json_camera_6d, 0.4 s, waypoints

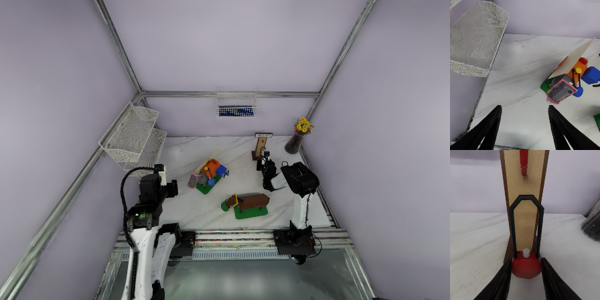R 257 57 1018, 0 -60 80, 100 -2 -2, 41. L -274 156 700, -10 -19 98, 99 -8 8, 71. Camera 892, 1 -63 -77
{"right": {"position": [0.257, 0.057, 1.018], "rotation": [-0.026, -0.803, -0.596, 1.000, -0.021, -0.016], "gripper": 0.041}, "left": {"position": [-0.274, 0.156, 0.700], "rotation": [-0.065, -0.978, -0.196, 0.993, -0.083, 0.084], "gripper": 0.071}}

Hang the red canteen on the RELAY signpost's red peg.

{"right": {"position": [0.252, 0.020, 0.995], "rotation": [0.019, -0.704, -0.710, 1.000, 0.009, 0.018], "gripper": 0.000}, "left": {"position": [-0.274, 0.156, 0.700], "rotation": [-0.065, -0.978, -0.197, 0.993, -0.083, 0.085], "gripper": 0.071}}
